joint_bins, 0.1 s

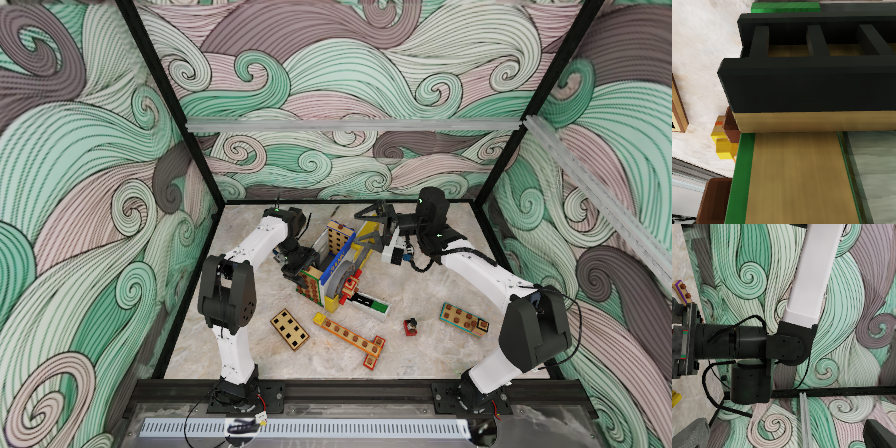R joints 22 94 74 16 -73 -90, 319 1 344, -10 100 -2, 7 3 100, 88. L joints -16 110 92 -78 25 -73, 302 143 121, -22 -37 -90, 85 -53 0, 63. Camera -116 52 876, 65 1 -76, 0 -100 -1

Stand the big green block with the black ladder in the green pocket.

127 125 127 118 131 124 254 128 128 135 120 128 128 172
